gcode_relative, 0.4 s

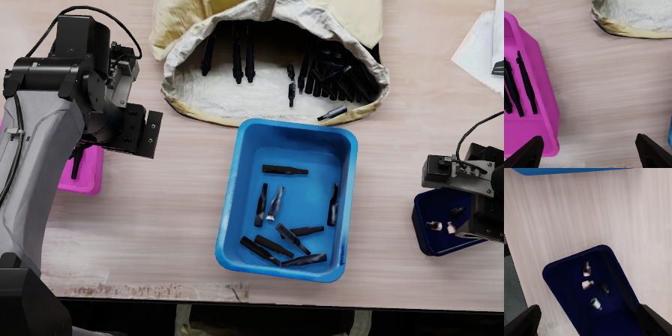R 324 -256 119, -1 25 -97, 100 -5 -2, 91. L 334 277 151, 23 0 -97, 0 -100 0, 91. Camera 54 29 812, 37 6 -93, 16 -99 0

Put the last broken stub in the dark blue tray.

T1 G91 G1 X0.2 Y0.0 Z0.9 A0.0 B0.0 C0.0 S92.0
T2 G91 G1 X0.0 Y0.0 Z0.0 A0.0 B0.0 C0.0 S91.6
